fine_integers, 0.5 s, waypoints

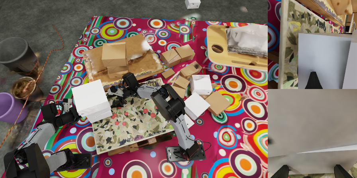R 310 96 76, -33 90 -28, 94 31 -11, 67. L 257 240 82, 47 -70 -54, 20 -51 84, 0. Camera -45 -33 933, 45 -2 -89, -7 -100 -1
30966,9642,7561,-11901,-15073,-7592,6739,25694,23972,8186,21064,5063,4148,0

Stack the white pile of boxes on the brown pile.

31812,6294,15850,-11728,-14878,-8511,6812,28944,19803,16369,20319,4150,4271,0
